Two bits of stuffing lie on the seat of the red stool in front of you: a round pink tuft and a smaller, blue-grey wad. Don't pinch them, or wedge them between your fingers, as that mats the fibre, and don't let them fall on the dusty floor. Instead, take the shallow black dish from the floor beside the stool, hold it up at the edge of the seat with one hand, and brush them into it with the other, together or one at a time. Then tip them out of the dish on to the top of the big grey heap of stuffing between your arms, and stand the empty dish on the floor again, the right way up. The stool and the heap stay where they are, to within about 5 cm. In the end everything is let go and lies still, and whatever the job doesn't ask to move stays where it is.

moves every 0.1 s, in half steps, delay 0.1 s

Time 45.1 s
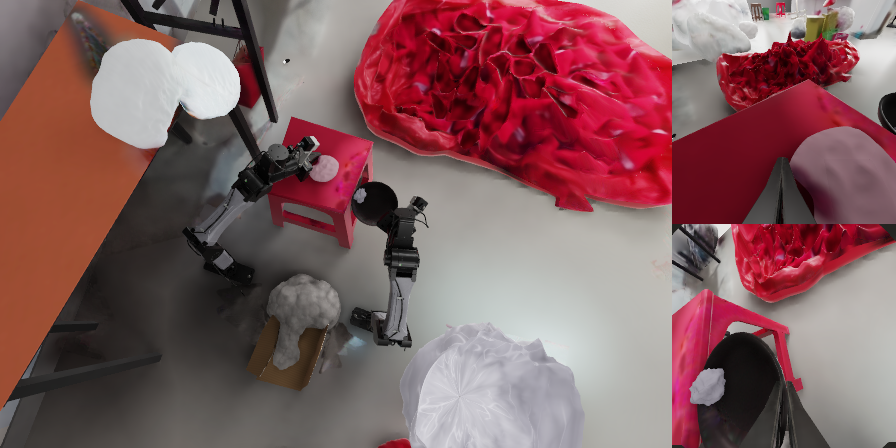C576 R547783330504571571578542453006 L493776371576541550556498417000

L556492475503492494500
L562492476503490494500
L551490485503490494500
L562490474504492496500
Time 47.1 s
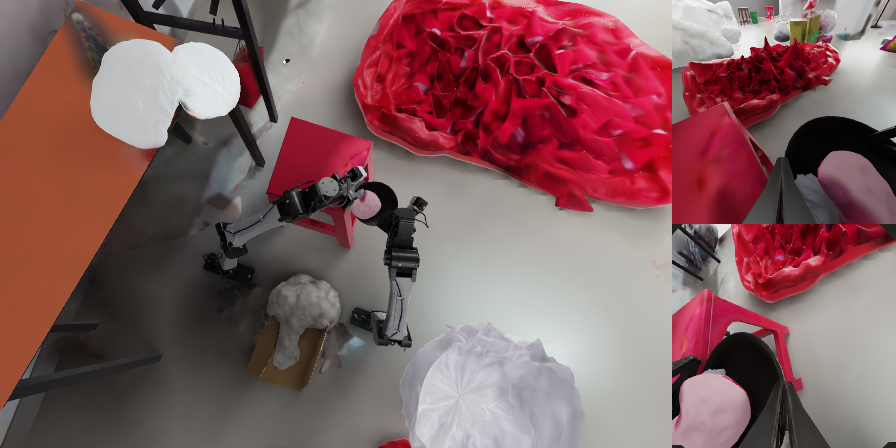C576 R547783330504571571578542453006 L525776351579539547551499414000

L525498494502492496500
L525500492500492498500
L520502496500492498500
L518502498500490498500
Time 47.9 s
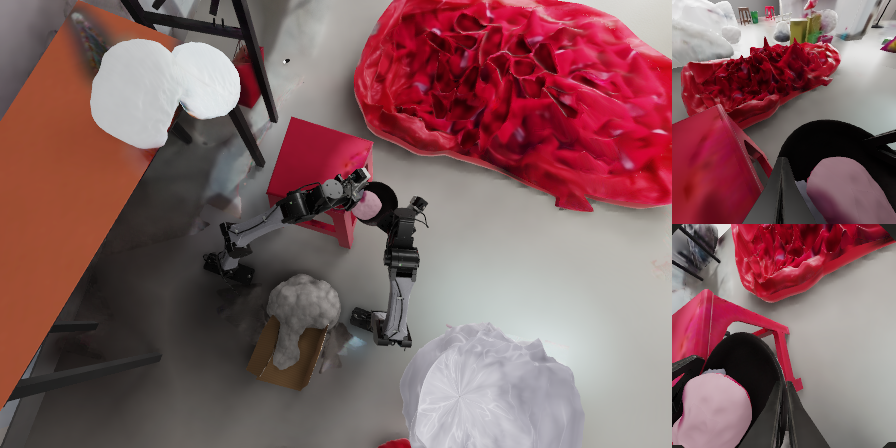C576 R547783330504571571578542453006 L527776350579539548552500415000

L512500501500494496500
L506498501
L502496504
L502494502
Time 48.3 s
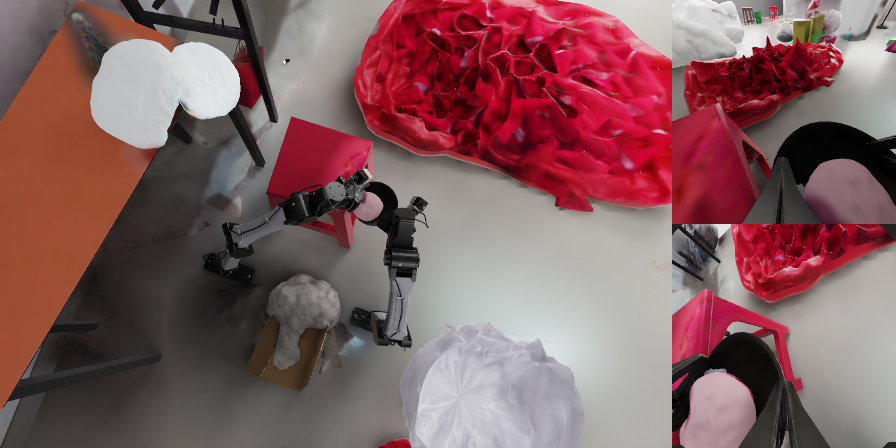C576 R547783330504571571578542453006 L529776350578539550554499416000

L502494500
L502494500
L502494500
L502496500
L502496500
L502496500
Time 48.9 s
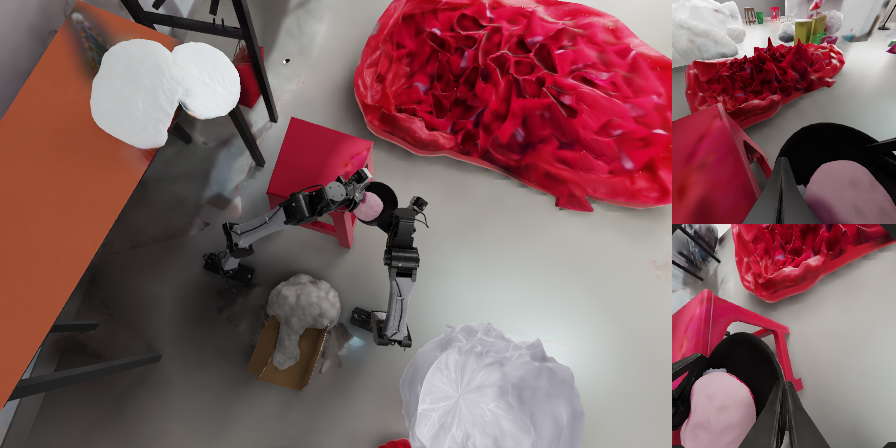C576 R547783330504571571578542453006 L529776350578538550555499416000

hold
hold
hold
hold
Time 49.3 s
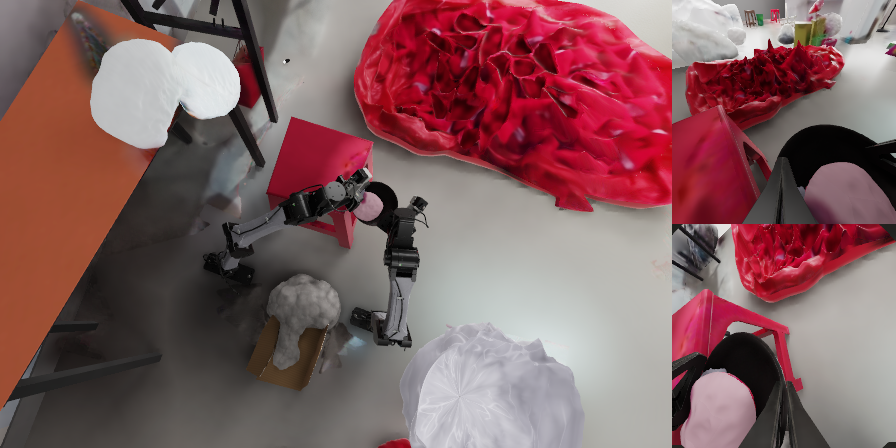C576 R547783330504571571578542453006 L529775350578538550555498416000

hold
R507500485 L490490499
R515504472500498500495 L482480500502500500500
R515512448502490500495 L458460500504500498500
R511510427506484499495 L436446500
R499498426510480499495 L425436495
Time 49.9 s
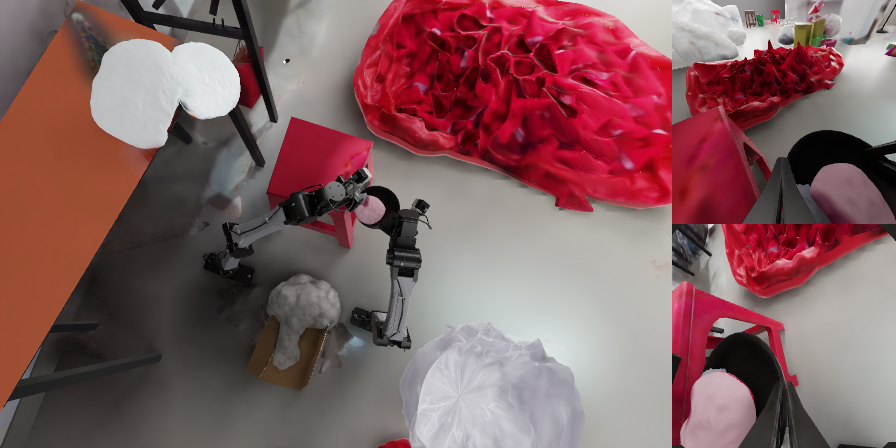C576 R551789325503575566578540451006 L528774350578537550555498416000

R481498431514472499495 L403430497
R470512437512464499495 L390432503
R464530435510460499495 L384440501
R454530442512458499495 L381456499
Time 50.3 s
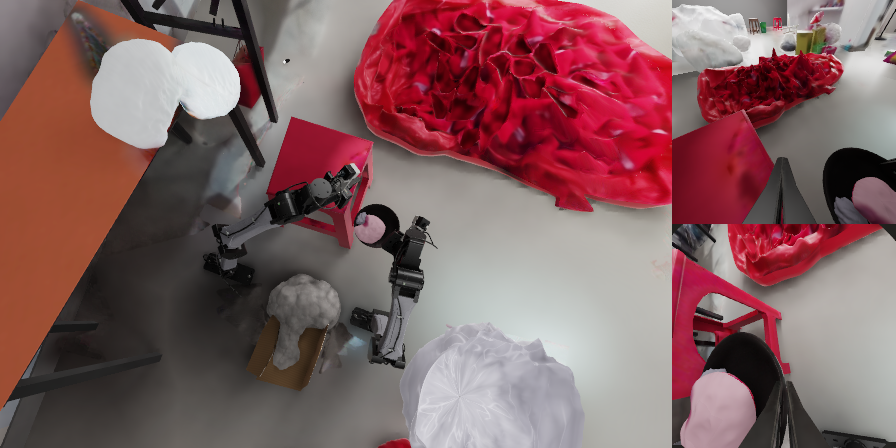C576 R549796311494575566583541462006 L515762351579532553556498417000

R445530447514456499495 L385476497497504508500
R437528454514456501495 L389490497497506512500
R455512472514468501495 L419500494497506512500
R452514480514468501495 L425504491495506513540
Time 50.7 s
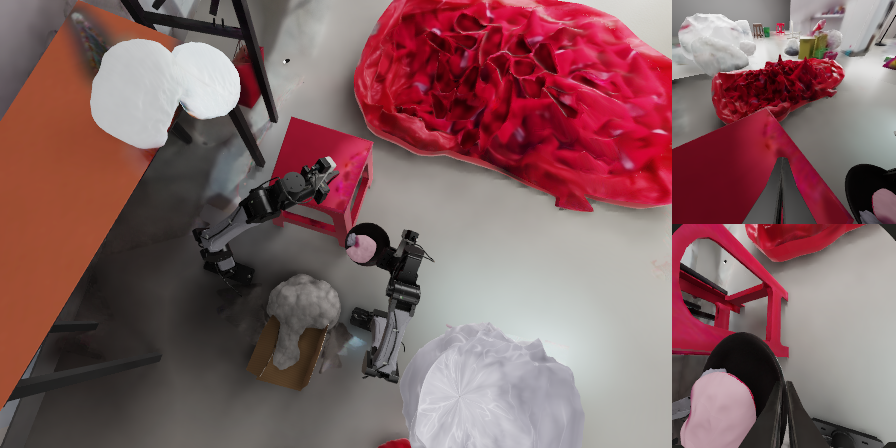C576 R542803303482574565588542477006 L501757352578532553557498418007

R444524485514466501495 L425506489495506513540
R434542480512462501495 L413506492495506513540
R444520485512468501495 L427504491497504510540
R445516491514470501495 L438500486497506508540
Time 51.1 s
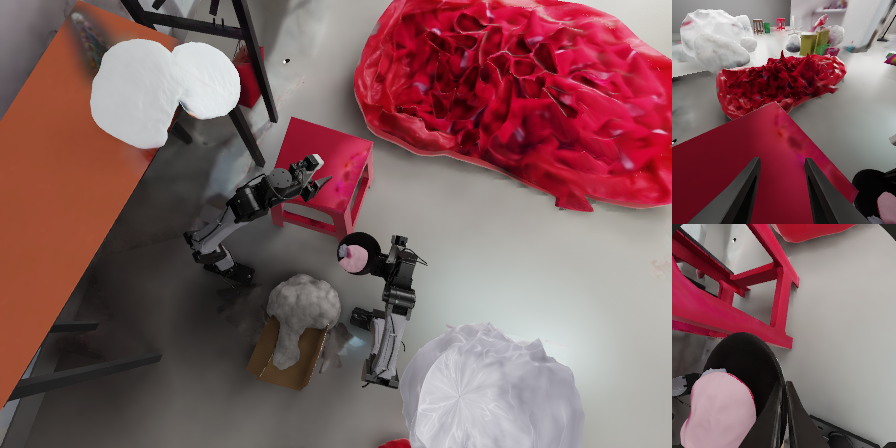C576 R534811300473574562590542489006 L493756353578534553557498418073

R441522496514468503495 L450506483497506508526
R429540489512464503495 L451514489495504511511
R445524491510472503495 L457514490497502508500
R445518495512474503495 L457510488497502508500
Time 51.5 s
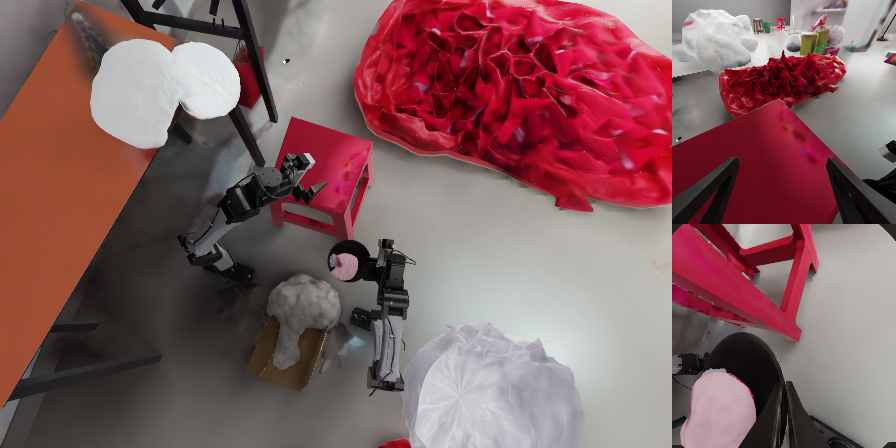C576 R526819297465575557591542501006 L489756353577535553557498418091

R443522497515474505495 L455508488499502506500
R433540492513468505495 L451506491499502506500
R451524495511478505495 L457506490499502506500
R452520499513480505495 L459504488
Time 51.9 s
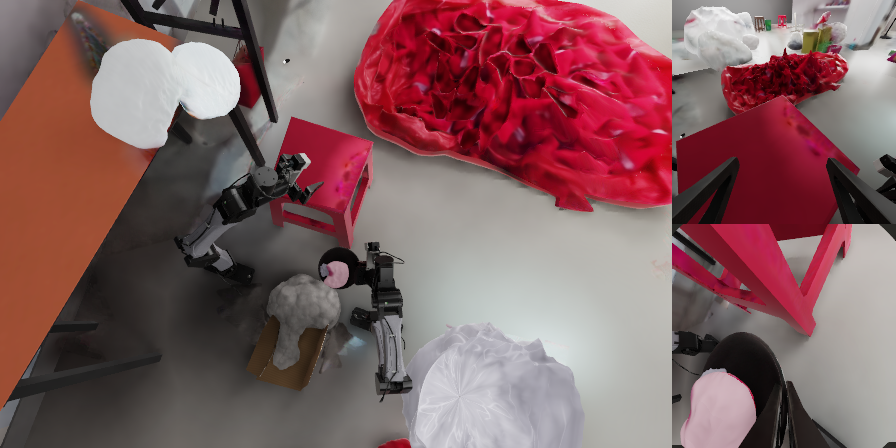C576 R518827295457574551590542515006 L486756353577536554558498418091

R446520499515478505495 L459508488499502506500
R435538492513474505495 L455510488497502506500
R454522498510482503495 L459506488
R454518504512482501495 L455506488
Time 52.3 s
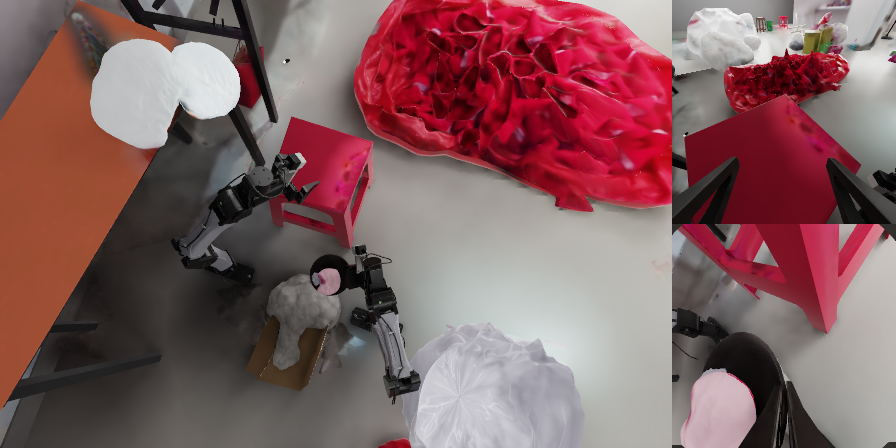C576 R509836292449574544586542529006 L483755353576535554558498419091

R446518507516480498495 L451510489497502506500
R450520505514480499495 L455512488497500506500
R461508512517482490495 L451510487497500506500
R470488525523484484495 L448510485499500506500
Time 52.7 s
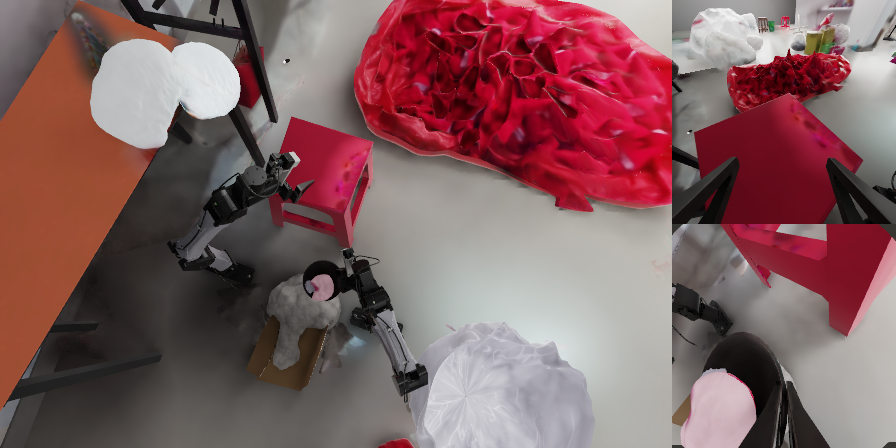C576 R503840290446573541583539539006 L480755353576535555559498420091

R469472529530480475495 L443512489497500506500
R471454529535476470495 L441512488497500506500
R471434535541476468495 L443510487497502506500
R473426533545478468495 L444512485497502506500
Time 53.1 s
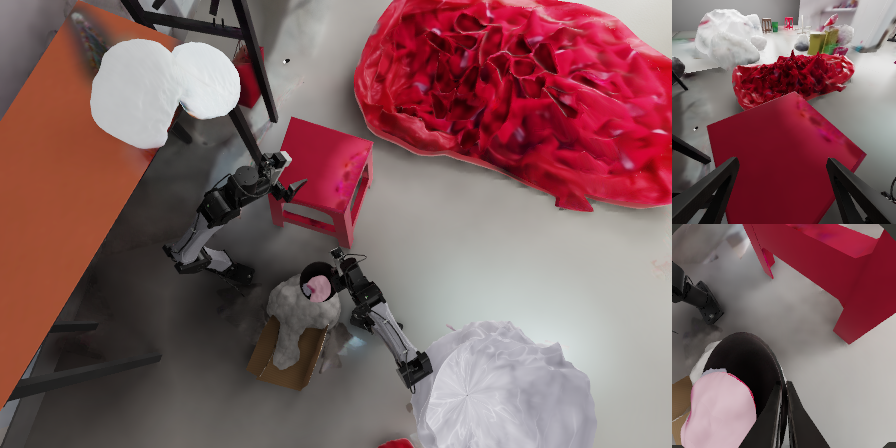C576 R496838292452578541581520556006 L472754354574535557562498421091

R474434527543478466495 L444514485497502506500
R478444518541480464495 L446516483497502508500
R479450514541482464495 L446516483497502508500
R479450510541482464495 L446514483497502506500
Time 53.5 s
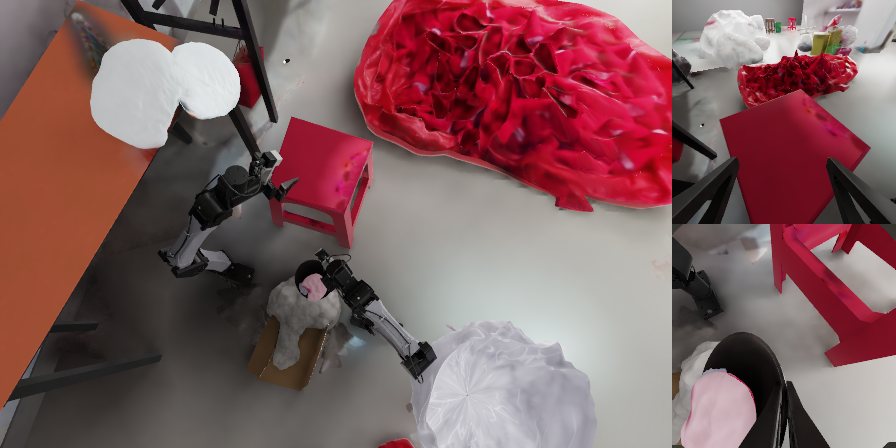C576 R490832293458576549573497569006 L466754355573535559563498423091

R478450506543482466495 L446518483495502507500
R478450504545484466495 L448518483495502507500
R478452500545484468495 L450516481495502507500
R478450498547484469495 L450518481495502507500
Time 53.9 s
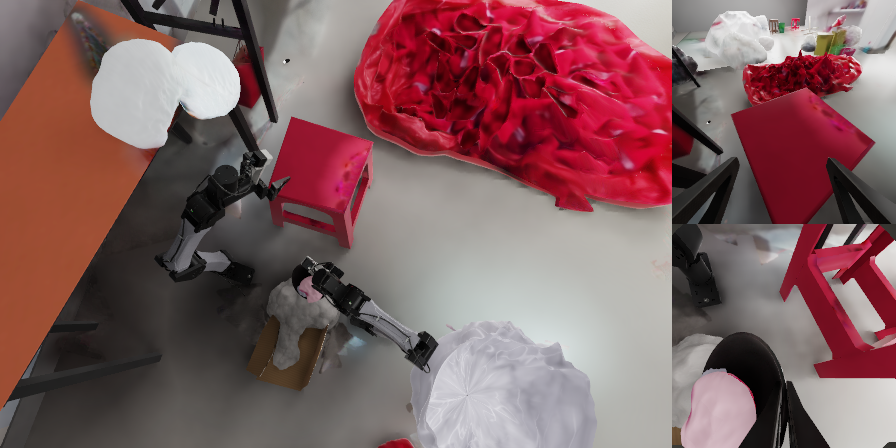C576 R484830291462574555561476575006 L461754356572535561565498424091

R478450498549486471495 L450518481495502507500
R476448496552486475495 L450520479495504507500
R471446493552486477495 L464518477495506507500
R469444493554486481495 L476518476495506507500
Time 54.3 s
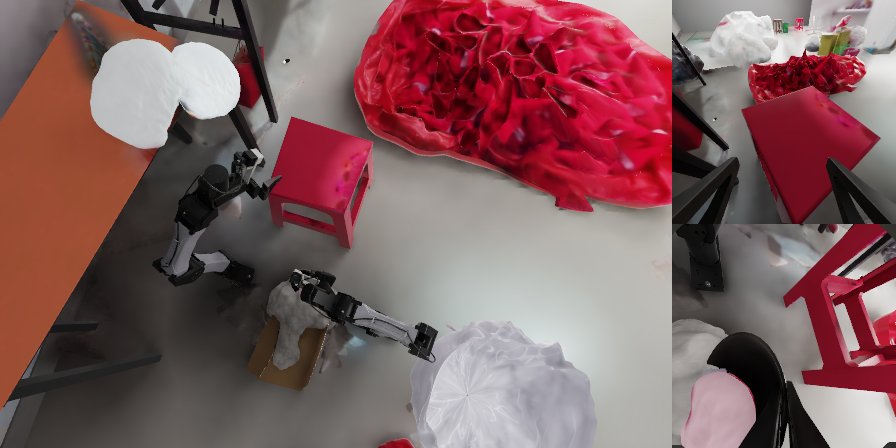C576 R480828286464569563544453576006 L455753356570535562567498426091

R469444489555486485495 L488520477495508507500
R470446485557488487495 L488518479495506507500
R474450480557488487495 L488518479495506507500
R480460476557488485495 L486518481495504507500
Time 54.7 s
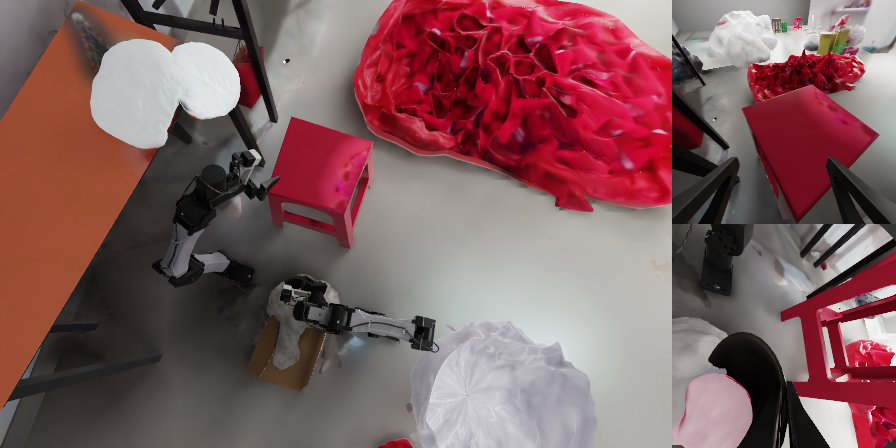C576 R472823279458555573527431567006 L454754355571536561566499424091

R483464473557490487495 L488514483496504504500
R487462471557490488495 L491508487
R489464467557490490495 L495504492
R491462467558490492495
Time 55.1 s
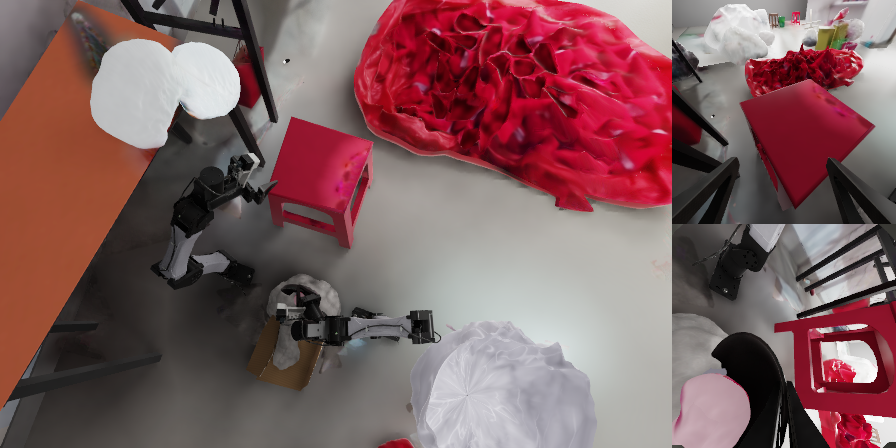C576 R469822272453542577513417554006 L453755353571538559564499423091

R496464476554492497495 L500502504
R501460488548496499495 L500502504
R510456517537502505495 L502502504
R516448539527504509495 L502502504
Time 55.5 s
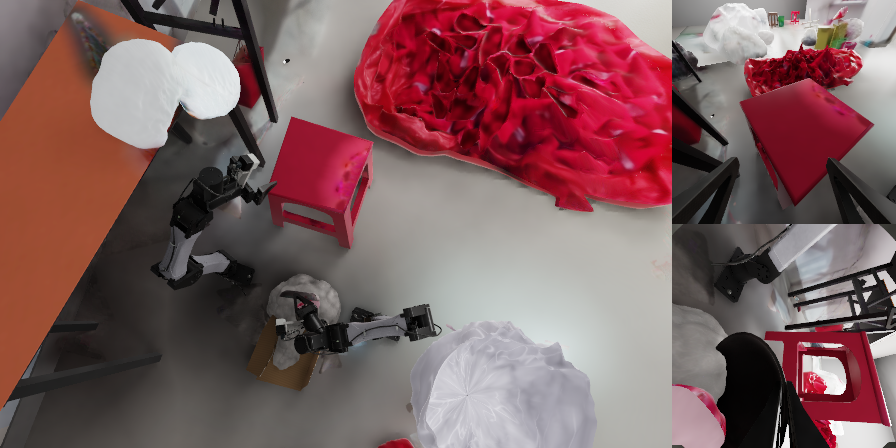C576 R467823268446528580502406534006 L453756353571538559564498423091

R519450554517506512495
R517456557511508511495
R510466545507502509495
R502474526505498508495
